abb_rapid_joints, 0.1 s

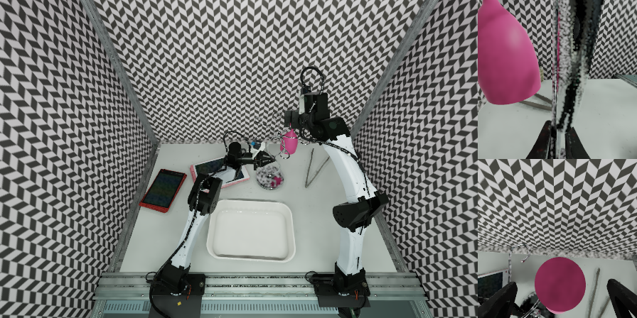R joints 19 119 142 -52 14 5, 541 -164 381, 87 4 -49, 7 -100 4, 90. L joints -24 153 114 50 71 -10, 490 -84 163, -9 -99 6, -100 9 1, 13. Camera -108 69 910, 63 1 -78, 0 -100 -1
T_ROB_R: MoveAbsJ [18.7,119.2,141.6,-52.0,14.2,5.4], vmax, fine, tool0;
T_ROB_R: g_MoveTo 90.1;
T_ROB_L: MoveAbsJ [-23.8,152.6,113.7,49.7,71.1,-9.7], vmax, fine, tool0;
T_ROB_L: g_MoveTo 12.7;

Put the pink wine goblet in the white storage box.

T_ROB_R: MoveAbsJ [17.6,121.8,142.9,-51.9,10.7,8.6], vmax, fine, tool0;
T_ROB_R: g_MoveTo 91.0;
T_ROB_L: g_MoveTo 0.0;
